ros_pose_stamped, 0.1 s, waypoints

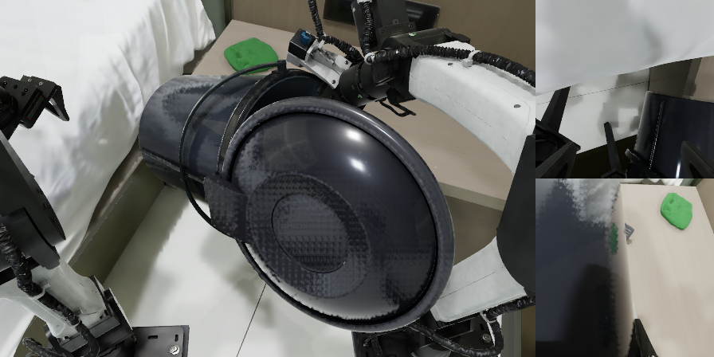R 343 -97 193, 51 40 -76, 79 -57 24, 9. L 244 322 217, 23 -21 -95, 86 -41 30, 94. Camera -196 12 702, 60 -2 -80, -4 -100 0
right_pose: {position: {x: 0.3431, y: -0.0968, z: 0.1930}, orientation: {x: -0.817, y: -0.463, z: -0.342, w: 0.049}}
right_gripper: {position: 0.0088}
left_pose: {position: {x: 0.2437, y: 0.3219, z: 0.2165}, orientation: {x: 0.839, y: 0.520, z: 0.043, w: 0.152}}
left_gripper: {position: 0.0940}

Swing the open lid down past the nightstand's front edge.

right_pose: {position: {x: 0.3737, y: -0.0799, z: 0.2270}, orientation: {x: -0.786, y: -0.454, z: -0.412, w: 0.076}}
right_gripper: {position: 0.0000}
left_pose: {position: {x: 0.2393, y: 0.3121, z: 0.2025}, orientation: {x: 0.815, y: 0.552, z: 0.000, w: 0.177}}
